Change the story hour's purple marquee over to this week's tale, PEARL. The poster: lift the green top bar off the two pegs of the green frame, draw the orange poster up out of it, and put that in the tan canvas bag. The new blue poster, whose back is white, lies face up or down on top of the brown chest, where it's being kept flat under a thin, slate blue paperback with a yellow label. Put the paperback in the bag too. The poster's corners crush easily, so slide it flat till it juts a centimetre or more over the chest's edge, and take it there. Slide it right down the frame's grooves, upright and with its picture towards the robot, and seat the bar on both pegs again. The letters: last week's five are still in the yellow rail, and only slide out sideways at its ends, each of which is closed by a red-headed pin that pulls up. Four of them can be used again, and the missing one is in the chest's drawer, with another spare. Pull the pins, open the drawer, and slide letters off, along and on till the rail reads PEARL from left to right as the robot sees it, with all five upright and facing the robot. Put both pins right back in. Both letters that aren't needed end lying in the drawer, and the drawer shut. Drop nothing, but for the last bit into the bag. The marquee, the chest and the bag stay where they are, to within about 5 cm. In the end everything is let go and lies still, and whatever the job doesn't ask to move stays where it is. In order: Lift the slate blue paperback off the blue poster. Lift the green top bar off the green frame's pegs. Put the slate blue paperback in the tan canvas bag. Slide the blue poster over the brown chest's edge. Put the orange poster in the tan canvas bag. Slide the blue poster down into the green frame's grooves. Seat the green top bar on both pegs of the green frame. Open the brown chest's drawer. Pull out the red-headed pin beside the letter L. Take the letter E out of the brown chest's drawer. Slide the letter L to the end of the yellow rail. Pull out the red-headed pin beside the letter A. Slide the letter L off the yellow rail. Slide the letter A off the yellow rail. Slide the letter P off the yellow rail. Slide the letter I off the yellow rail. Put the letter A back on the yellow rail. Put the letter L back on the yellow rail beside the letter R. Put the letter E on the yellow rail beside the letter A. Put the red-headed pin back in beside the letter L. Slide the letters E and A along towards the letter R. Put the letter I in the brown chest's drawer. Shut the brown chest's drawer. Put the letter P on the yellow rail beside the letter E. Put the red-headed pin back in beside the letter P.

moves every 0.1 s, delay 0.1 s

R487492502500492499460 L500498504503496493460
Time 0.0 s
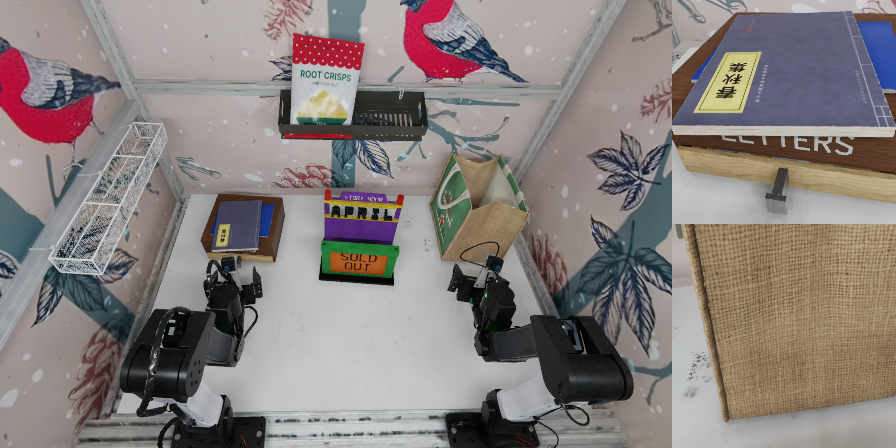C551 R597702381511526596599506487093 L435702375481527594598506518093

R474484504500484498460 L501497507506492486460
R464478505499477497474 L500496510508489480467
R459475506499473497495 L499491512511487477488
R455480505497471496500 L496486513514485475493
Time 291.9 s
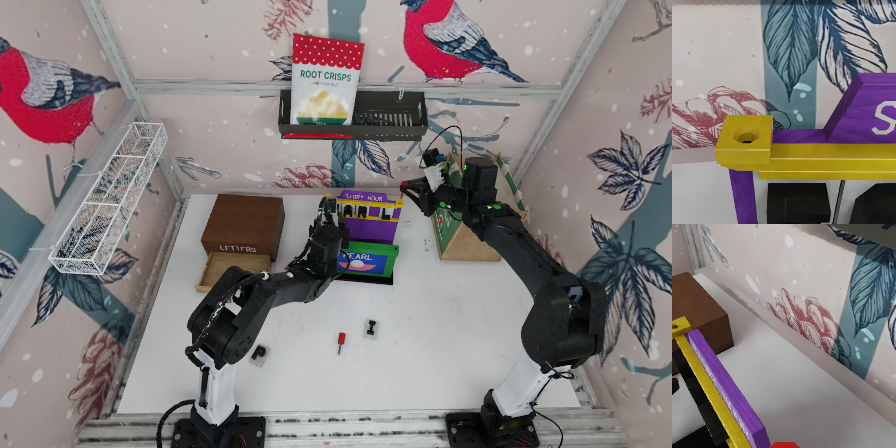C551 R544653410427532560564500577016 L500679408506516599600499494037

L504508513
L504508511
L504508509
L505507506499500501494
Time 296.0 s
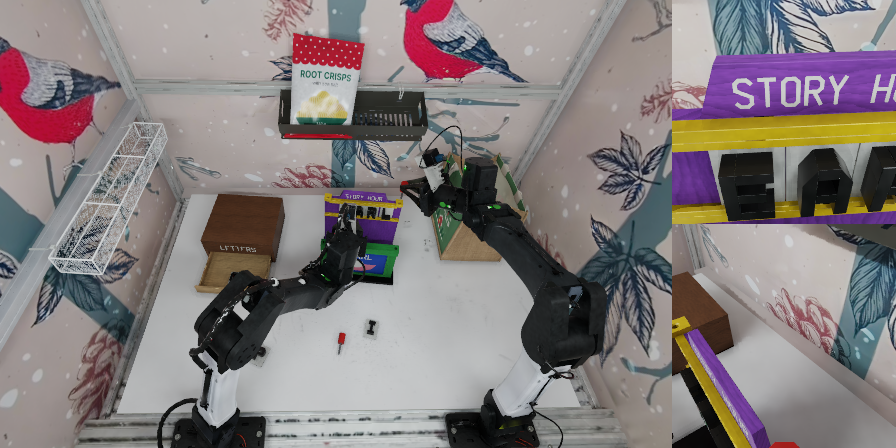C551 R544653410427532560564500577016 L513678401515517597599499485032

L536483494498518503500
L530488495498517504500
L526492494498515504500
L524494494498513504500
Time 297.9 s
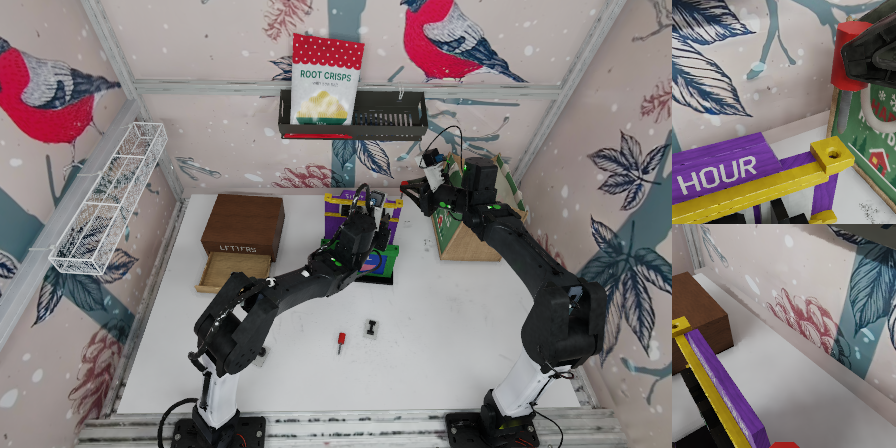C551 R544653410427532560564500577016 L531667400541521589591500458032

L501497498
L500497498
L499497499
L498497499
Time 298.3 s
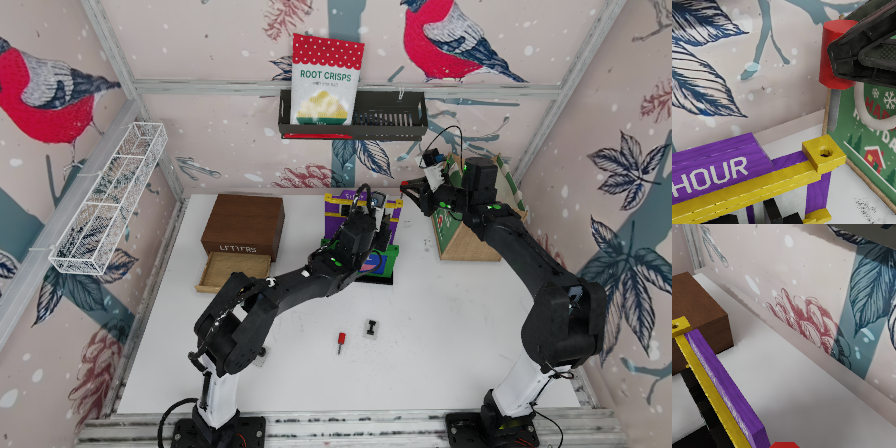C551 R544653410427532560564500577016 L532667399543521588590501456032

L498498499
L498498499
L498498499
R500501500 L498498499
R500503501 L499498499
R499504501
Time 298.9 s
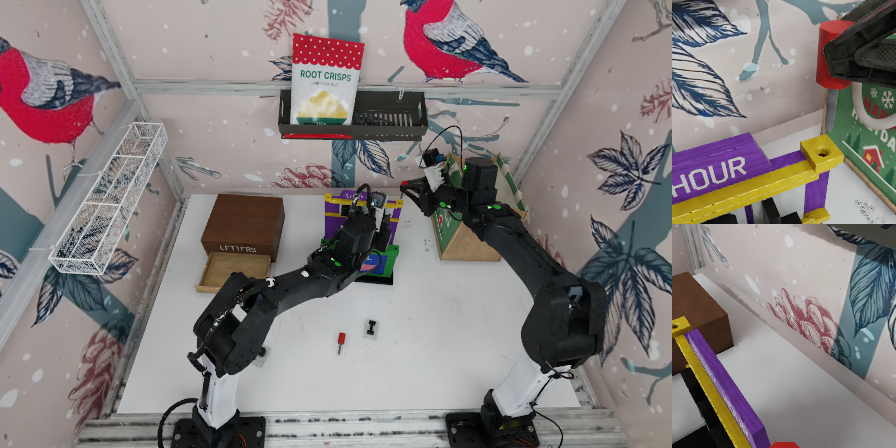C551 R544653410427532560564500577016 L532667399543521588590501456032

R499504501
R499504502
R500504503
R500505503
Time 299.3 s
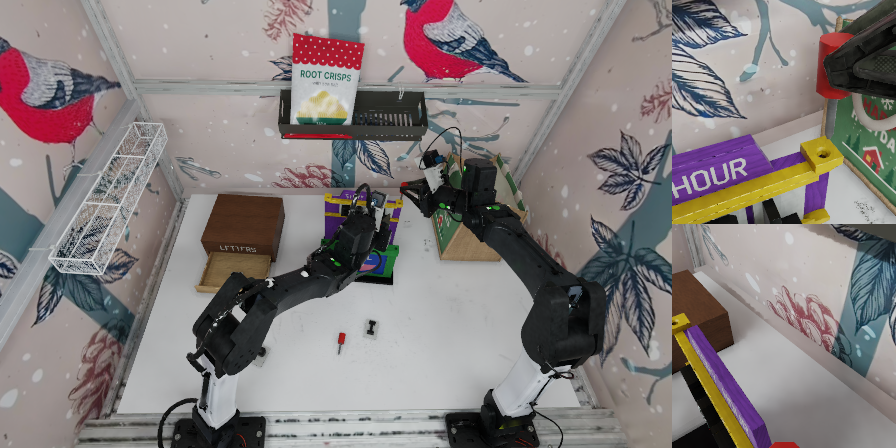C551 R544654410427533560564501577016 L532667399543520588590501456032

R499506503
R499505503
R500504503
R499506503
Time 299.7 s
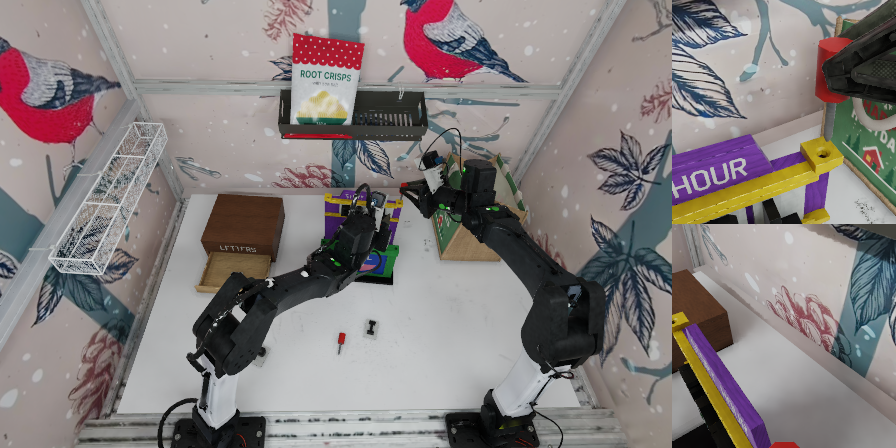C551 R544655410427532560564500577016 L532667399543520588590501456032

R500507502
R500510502
R500510502
R499509503
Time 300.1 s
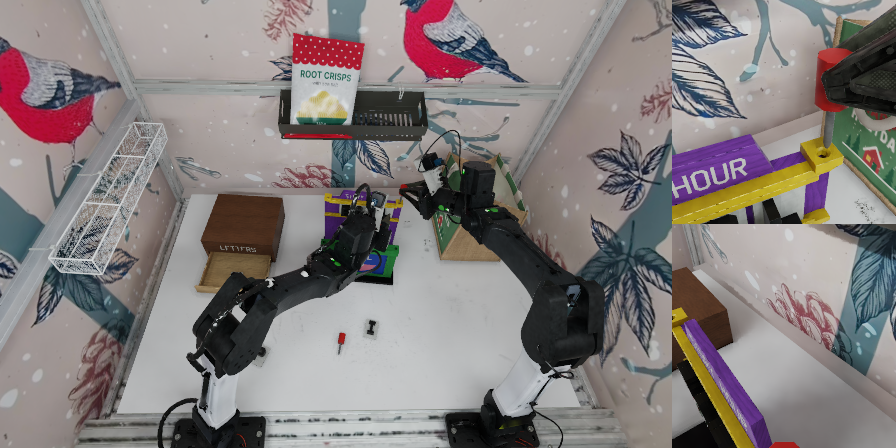C551 R544656410427533560564501577016 L532667399543520588590501456032

R499508503
R500509503
R500509503
R500510502
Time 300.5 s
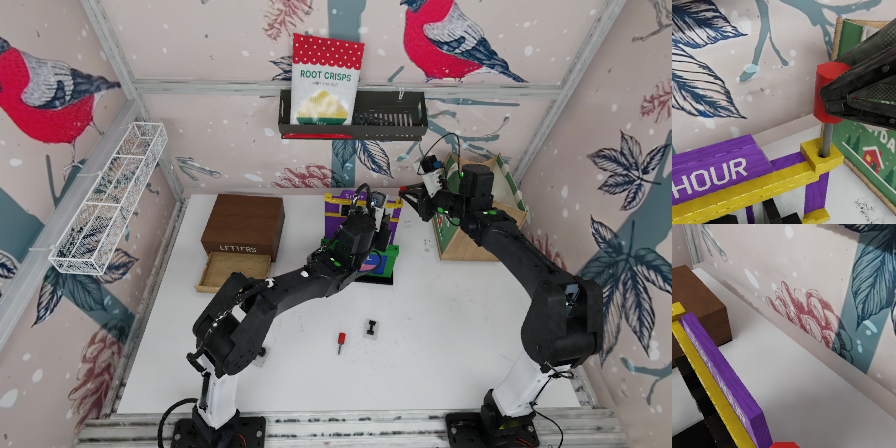C551 R544658410427532560564500577016 L532667399543520588590501456032

R499511502
R499510502
R500509502
R500507502
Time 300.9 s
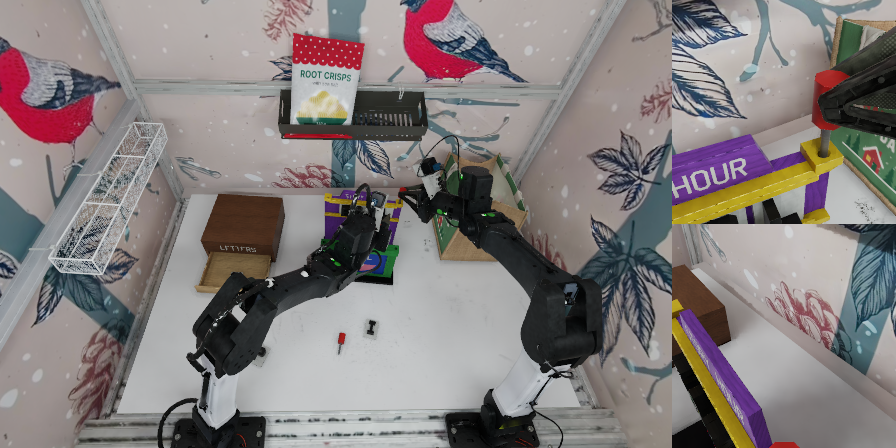C551 R544659410427532560564500577016 L532667399543520588590501456032

R500506502
R500505501
R500505501
R500505501
R500503501
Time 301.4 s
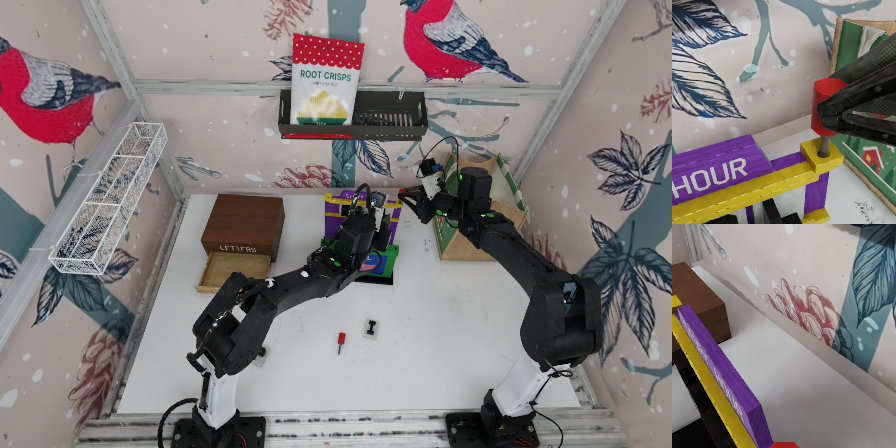C551 R544660410427532560564500577016 L532667399543520588590501456032

hold
hold
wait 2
R500502500 L497500490494498502508
R500505500 L495500480487497503508
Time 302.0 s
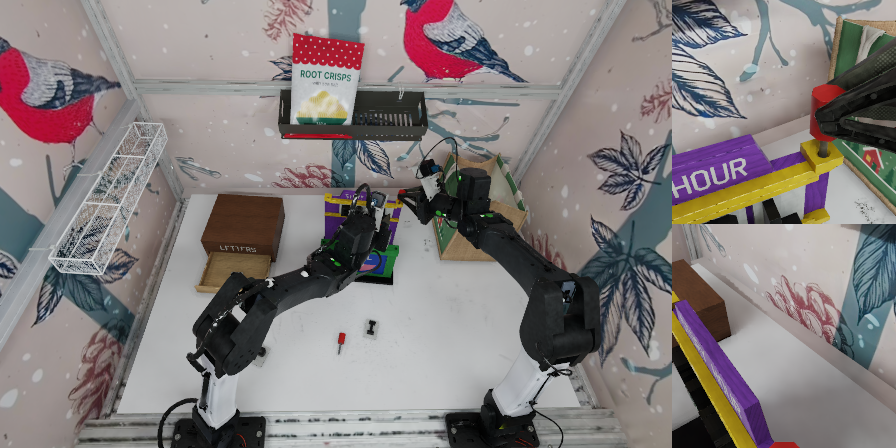C551 R544661410427533560564500577016 L532667399543521588590501456033

R500508500 L495506472480496506506
R500509500 L495511469477495507500
R501509501 L496521471474494510500
R501509501 L494531471472494512500
